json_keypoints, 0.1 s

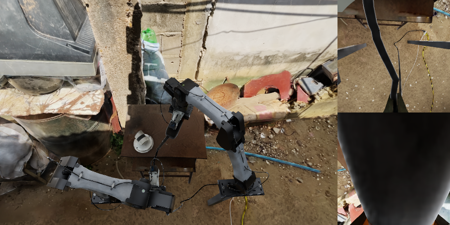R 340 -33 154, 7 4 -100, 45 89 7, 57. L -22 89 109, 19 -19 -96, -5 -98 18, 7. Camera -135 32 983, 51 -1 -86, -5 -100 -2
{"right": {"points": [331.8, -37.8, 273.4, 322.8, -67.4, 151.1, 357.6, 1.6, 156.4]}, "left": {"points": [-44.1, 111.2, 225.0, -22.5, 75.7, 111.7, -21.2, 101.8, 106.9]}}

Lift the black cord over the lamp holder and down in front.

{"right": {"points": [329.4, -12.5, 189.8, 322.8, -32.7, 70.3, 335.4, 1.5, 69.3]}, "left": {"points": [-67.8, 105.3, 153.5, -34.7, 76.4, 41.5, -32.8, 96.1, 38.7]}}
